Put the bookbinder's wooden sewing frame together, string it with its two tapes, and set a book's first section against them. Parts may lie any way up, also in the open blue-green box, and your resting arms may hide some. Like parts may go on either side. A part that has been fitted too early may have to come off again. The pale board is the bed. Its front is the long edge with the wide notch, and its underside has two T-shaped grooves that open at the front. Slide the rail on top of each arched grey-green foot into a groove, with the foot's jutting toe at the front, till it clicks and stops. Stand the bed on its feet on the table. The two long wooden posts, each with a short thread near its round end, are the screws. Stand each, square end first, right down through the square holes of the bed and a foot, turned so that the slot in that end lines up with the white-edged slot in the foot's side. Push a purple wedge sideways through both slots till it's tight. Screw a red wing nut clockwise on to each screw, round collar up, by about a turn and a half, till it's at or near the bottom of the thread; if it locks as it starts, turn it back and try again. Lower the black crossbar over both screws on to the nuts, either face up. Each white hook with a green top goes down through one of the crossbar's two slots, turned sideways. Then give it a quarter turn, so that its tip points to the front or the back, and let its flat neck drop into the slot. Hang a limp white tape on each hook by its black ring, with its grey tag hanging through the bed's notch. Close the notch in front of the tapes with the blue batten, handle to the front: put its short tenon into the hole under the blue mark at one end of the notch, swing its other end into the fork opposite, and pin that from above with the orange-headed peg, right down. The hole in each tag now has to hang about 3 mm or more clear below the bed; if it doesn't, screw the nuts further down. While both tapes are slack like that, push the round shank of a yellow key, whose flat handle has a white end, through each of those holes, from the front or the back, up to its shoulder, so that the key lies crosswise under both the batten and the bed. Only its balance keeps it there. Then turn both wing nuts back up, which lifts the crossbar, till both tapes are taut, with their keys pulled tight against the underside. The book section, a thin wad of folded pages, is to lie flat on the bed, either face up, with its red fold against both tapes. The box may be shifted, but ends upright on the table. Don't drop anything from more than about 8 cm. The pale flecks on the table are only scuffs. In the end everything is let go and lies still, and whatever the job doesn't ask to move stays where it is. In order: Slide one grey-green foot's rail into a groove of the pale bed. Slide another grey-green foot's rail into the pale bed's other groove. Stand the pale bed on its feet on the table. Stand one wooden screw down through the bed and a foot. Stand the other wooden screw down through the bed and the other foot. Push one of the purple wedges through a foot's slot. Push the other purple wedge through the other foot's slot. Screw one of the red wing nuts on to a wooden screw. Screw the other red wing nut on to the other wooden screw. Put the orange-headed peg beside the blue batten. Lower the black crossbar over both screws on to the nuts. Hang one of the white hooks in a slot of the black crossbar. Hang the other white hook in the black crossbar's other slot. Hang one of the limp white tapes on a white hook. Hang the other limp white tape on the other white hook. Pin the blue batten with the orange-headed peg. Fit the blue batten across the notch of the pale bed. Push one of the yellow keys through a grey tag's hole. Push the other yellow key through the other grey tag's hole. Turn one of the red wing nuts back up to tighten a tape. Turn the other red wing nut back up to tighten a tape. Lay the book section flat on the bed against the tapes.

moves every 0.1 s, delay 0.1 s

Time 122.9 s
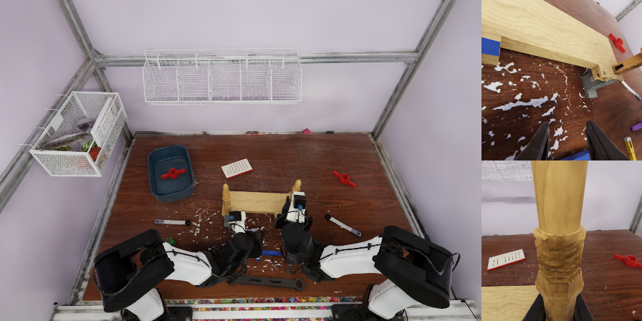C551 R542681360512509599599502488022 L516706341552551569581445481038

R498513500498498498490
R498513500498498498490
R498512500498498498490
R498511500
R499510500
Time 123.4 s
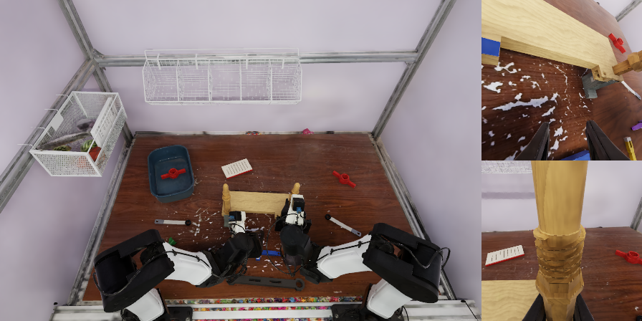C551 R542685360511510599599501489022 L516706341552551569581445481038

R499509501
R499509501
R499510501
R500509501
R500509501
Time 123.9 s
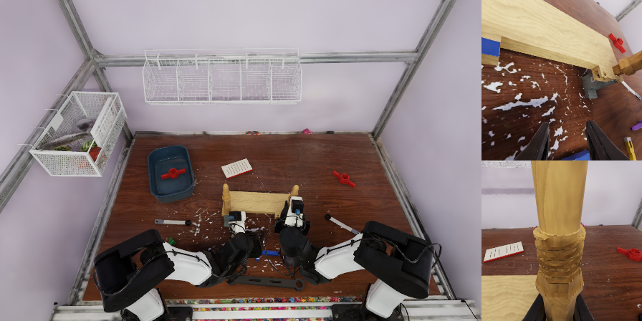C551 R542688360511510599599501489022 L516706341552551569581445481038

R500509501
R500508501
R500506501
R500503501
R500502501
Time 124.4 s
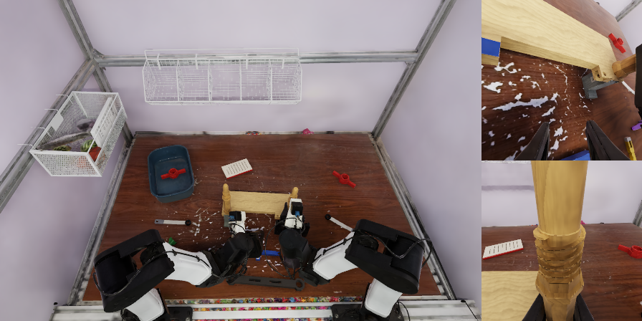C551 R542690360510510599599501489022 L516706341552551569581445481038

R500502501
R500502501
R500502501
R499502501
hold
hold
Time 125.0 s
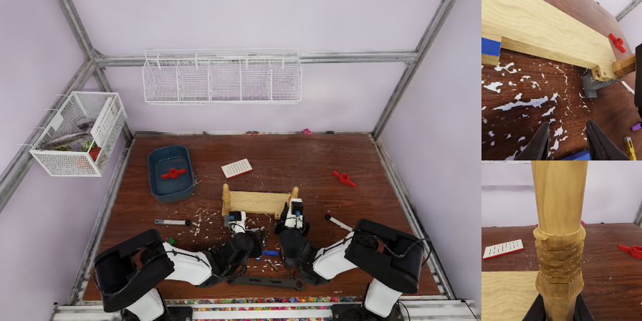C551 R542690360510510599599501490022 L516706341552551569581445481038

hold
hold
hold
R500500500500500500518
R500500500500500500518
R500500500500500500513
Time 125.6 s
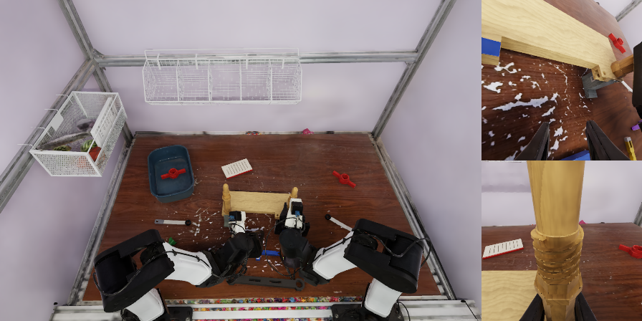C551 R542691361510510599599501490038 L516706341552551569581445481038

hold
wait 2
R498499495 L489489503499500504500
R497498491 L477479506498500507500
R498498488 L470474504497500509505
R500497486 L468482498495502511505
